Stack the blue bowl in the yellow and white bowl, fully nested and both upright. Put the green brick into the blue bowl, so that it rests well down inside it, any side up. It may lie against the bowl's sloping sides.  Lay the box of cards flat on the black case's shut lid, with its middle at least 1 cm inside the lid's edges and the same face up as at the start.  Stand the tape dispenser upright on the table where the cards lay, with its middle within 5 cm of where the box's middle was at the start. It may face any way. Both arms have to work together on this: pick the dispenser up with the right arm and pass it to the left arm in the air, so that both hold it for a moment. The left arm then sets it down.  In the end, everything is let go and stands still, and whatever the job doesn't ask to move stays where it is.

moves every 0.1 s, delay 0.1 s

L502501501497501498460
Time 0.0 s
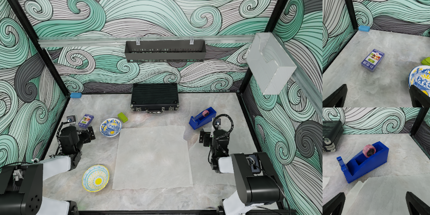C550 R558706381510541591600495491093 L393695380479542588597503522094

L505501501495501495460
L510501503490502491472
L514497506487503487492
L518495507484504483500
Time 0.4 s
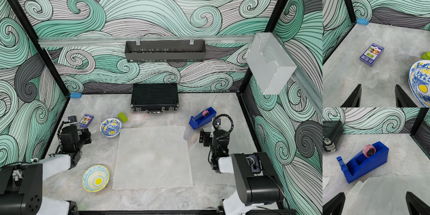C550 R558706381510541591600495491093 L394698379481550585598501521049

L520499504482505481500
L521505500479505480500
L521511498476505480500
L521516497475505480500
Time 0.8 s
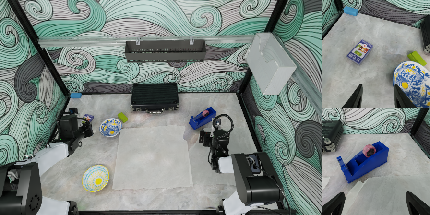C550 R558706381510541591600495491093 L400694383495563578598487517047

L519516495474505480500
L513513493481503485500
L512511493482503486500
L511510494483502486500
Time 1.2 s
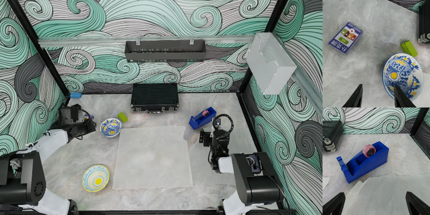C550 R558706381510541591600495491093 L404697384510577563595475516047

L510507498484502487500
L509507499486502487500
L508507498486502487500
L508508498486503487500
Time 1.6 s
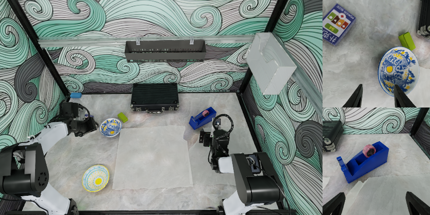C550 R558706381510541591600495491093 L406700385520583552593467518047

L506506499488502489500
L506503497491502492500
L504500496494501495500
L503498497497500497500
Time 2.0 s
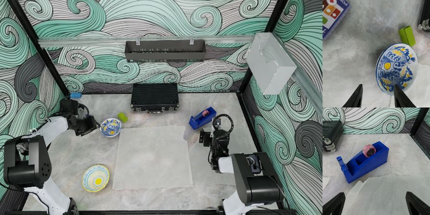C550 R558706381510541591600495491093 L408702385528586543590461520047

L501498499498500498500
L500498500
L501498500
L500498501
L500498501
L500498501
L500498501
L500498501
L500498501
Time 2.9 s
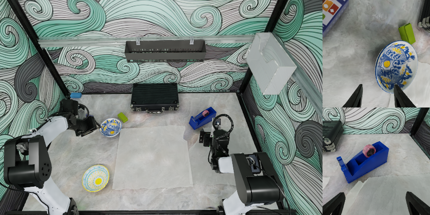C550 R558706381510541591600495491093 L408702384529586542589460520047

L500498501
hold
hold
hold
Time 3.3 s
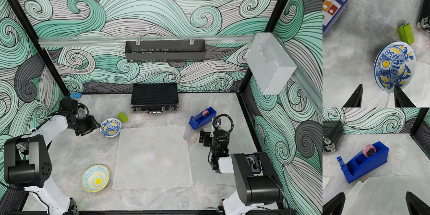C550 R558706381510541591600495491093 L408701384530586541589459520047

hold
hold
hold
L502507504
L504515507
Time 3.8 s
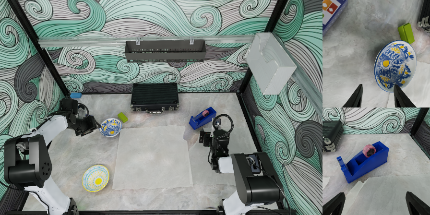C550 R558706381510541591600495491093 L408702384530586541589459520047

L507524512
L509529515
L510529515
L511527513
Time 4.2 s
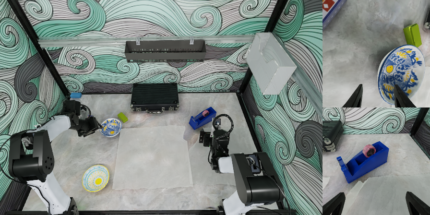C550 R558706381510541591600495491093 L409708387531587539588459522047

L508518508
L504511504
L502506501
L502505499
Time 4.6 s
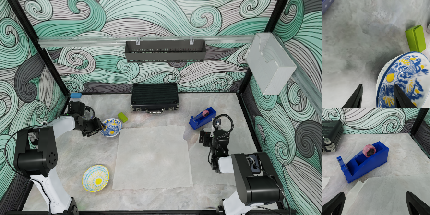C550 R558706381510541591600495491093 L411713390531586541588458521047

L502506498500500502460
L502506497500500502460
L502506497500500502474
L502506497500500501494
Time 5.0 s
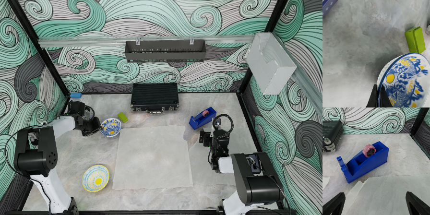C550 R558706381510541591600495491093 L411713391531586541588458522006

L503505497
L503505497
L503505497
L503497497
L503488497
L503469495500505501496
L503450493500510501496
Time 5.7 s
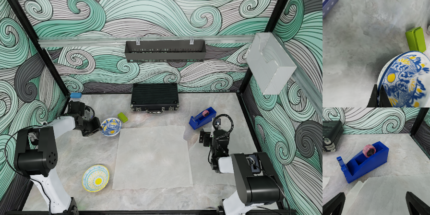C550 R558706381510541591600495491093 L410713390531586540588458522005

L502437483502517501496
L503430474505523500496
L504441460504524499496
L503456452503524499496
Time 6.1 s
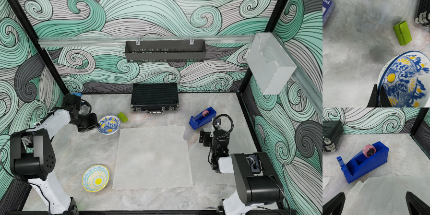C550 R558706381510541591600495491093 L410700387534587535591460511005

L505469452502522498496
L506479449502521498496
L506486446501520497496
L506489446501519497496
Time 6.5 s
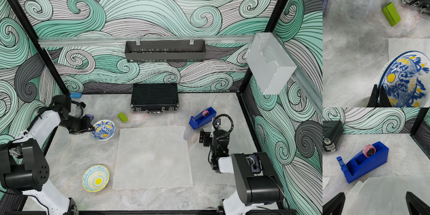C550 R558706381510541591600495491093 L409692374539587529592460495005

L505489447502519497496
L506489448503519497496
L507490448503519497496
L507491448503519497496
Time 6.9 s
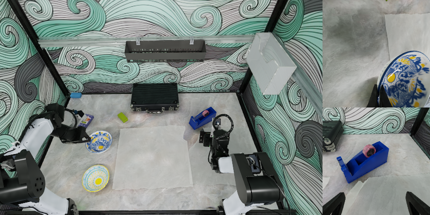C550 R558706381510541591600495491093 L408691359543588522590460482005

L507493449502518496496
L507494451502517496496
L509494460501514496496
L510497466501514496496
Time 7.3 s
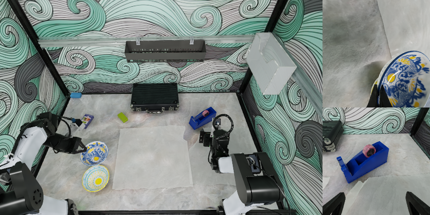C550 R558706381510541591600495491093 L407691347545588517587461469005

L509499471501513495496
L508501472501511495496
L509500474501510495496
L510498478501509495496
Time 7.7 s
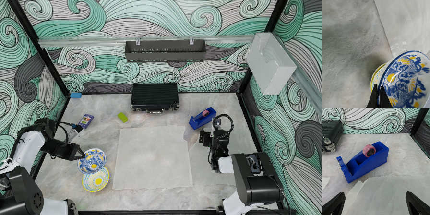C550 R558706381510541591600495491093 L406693340547588512583461461005

L510497480501508495496
L509497481501506495496
L509497481500506495496
L510497481500506495496
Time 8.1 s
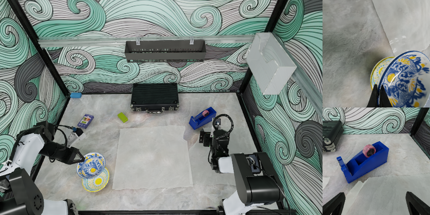C550 R558706381510541591600495491093 L406694337547588510581462455005

L510496483500505495496
L510496485500504495496
L509494487499503495496
L509494488499502495496
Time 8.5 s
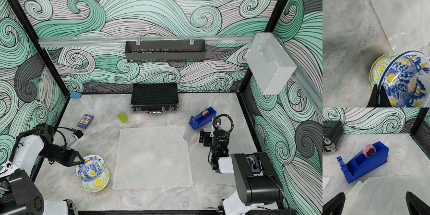C550 R558706381510541591600495491093 L406694335548587509579462452005

L509494488499501495496
L510494489499501495496
L510494489499501495496
L510494489499501495496
L510494489499501495496
L510494489499501495496
L510494489499501495496
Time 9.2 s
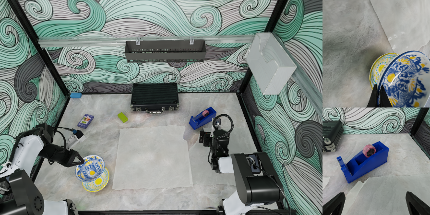C550 R558706381510541591600495491093 L406694335548587509579462452005

L509495491499501496496
L506497494499501497496
L504499497
L502500498
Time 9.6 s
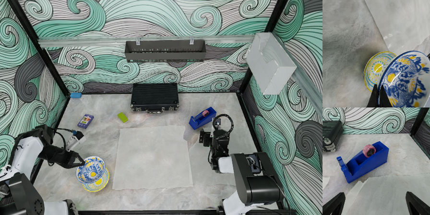C550 R558706381510541591600495491093 L408693332550586509578459452005

L502500499
L502500499
hold
hold
L502500499
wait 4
L499510499
L498520497501500502496
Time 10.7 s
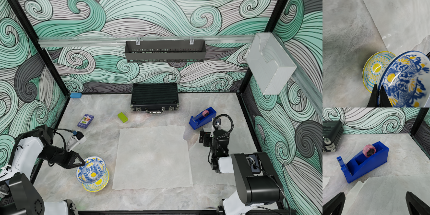C550 R558706381510541591600495491093 L409693332551586508577458452005

L497533498
L495540502504500504496
L493529508505500504496
L491526511505500504496
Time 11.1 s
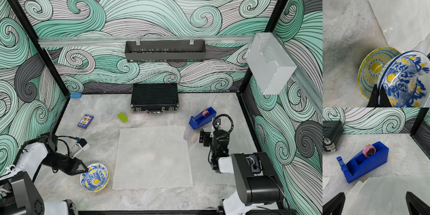C550 R558706381510541591600495491093 L410702328552585505576456453005

L490526513505500504496
L492522510503499504514
L493515507502499503514
L493507508502500504511
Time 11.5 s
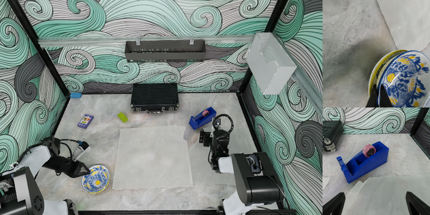C550 R558706381510541591600495491093 L410709329552585507576457452012

L493506507502500504500
L493506507502500504500
L492506507502499504500
L488497506502500504500
L483488505502500504500
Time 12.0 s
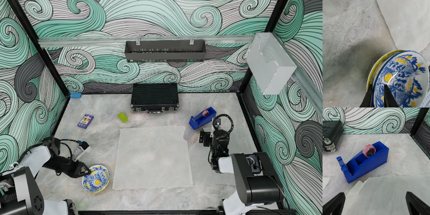C550 R558706381510541591600495491093 L410709329552585507576457452018

L482480512503494506500
L484475519504490508500
L494481529504485510540
L501489538504480511540
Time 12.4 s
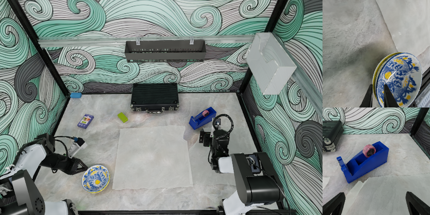C550 R558706381510541591600495491093 L407703332550585514580461454027

L502497536503481510522
L500500544504478511500
L499501550506476512500
L500501551507477512500
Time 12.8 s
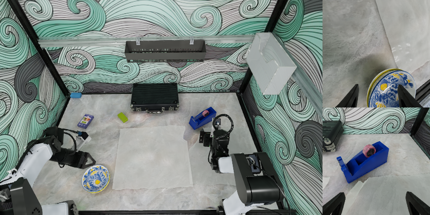C550 R558706381510541591600495491093 L413701339544588519587465465059

L501500555508476512500
L500500560508474512500
L500499560509474512500
L501496564512474512500
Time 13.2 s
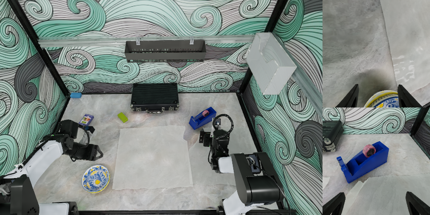C550 R558706381510541591600495491093 L418703348534591525593472478059

L502495565513473512500
L502494564513474511500
L503494565513474511500
L504493566514473511500
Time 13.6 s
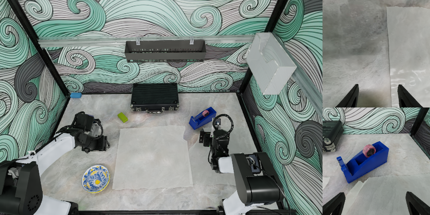C550 R558706381510541591600495491093 L423705361521592532598480493059

L504493563514474511500
L505493563515474511500
L505493562515474511500
L504493560514475511500
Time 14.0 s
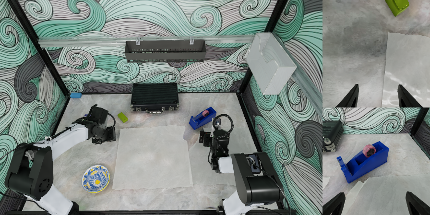C550 R558706381510541591600495491093 L429706374508592538599488509059

L505494560514474511500
L505495559514474511500
L503496552513475511500
L502498549512475511500
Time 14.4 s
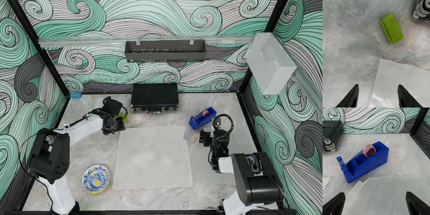C550 R558706381510541591600495491093 L435706389494589545596493526059

L500499545511475511500
L499500543511477511500
L496500531509481510500
L493502525508483510500
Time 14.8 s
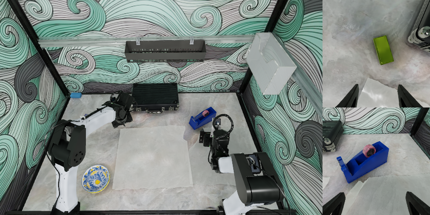C550 R558706381510541591600495491093 L439707401482586547591497542059

L492502523508484510500
L493502524509485510500
L493503521508487510500
L493503518507488509500
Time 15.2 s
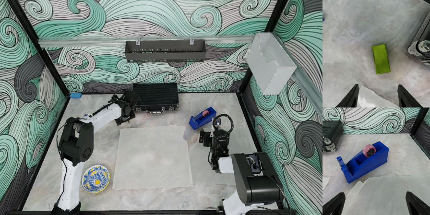C550 R558706381510541591600495491093 L440708406474585546586499551059

L493502517507489509500
L493501517508490508500
L493502517508490509500
L494502516507491508500
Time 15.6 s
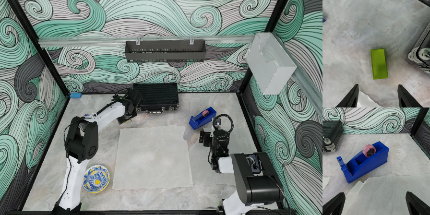C550 R558706381510541591600495491093 L440709409469584545583501556059

L494501514507493508500
L493501510507494508500
L492500509507495507500
L493500509507495507500
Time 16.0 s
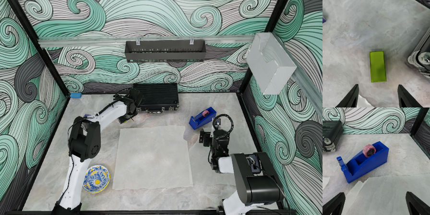C550 R558706381510541591600495491093 L440710411467583545581501558059

L493500509506495507500
L493500509506495507500
L493500510506495507500
L494500511507496507500
L494500511507496507500
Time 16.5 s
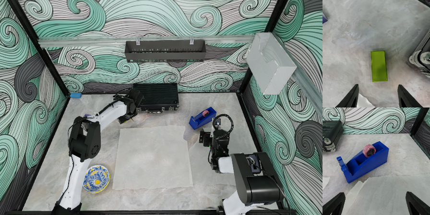C550 R558706381510541591600495491093 L440710410466583544581502558059

L494500511507496507500
L494500511507496507500
L494500511507496507500
L494500511507496507500
L494500511507496506500
L495499510507496506500
L496497509506496504500
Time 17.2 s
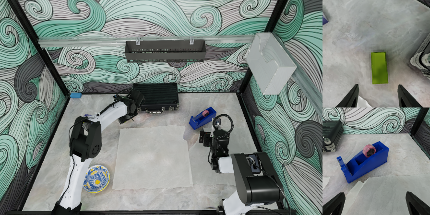C550 R558706381510541591600495491093 L440711411464582545581503559059

L496494508506497504500
L496494508506497504500
L496496507505497504500
L496496506505498504500
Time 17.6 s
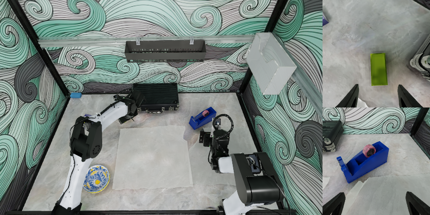C550 R558706381510541591600495491093 L440711411463581545580503560059

L496496506505498503500
L496496506504498503500
L495497505504498504500
L495497505504498504500
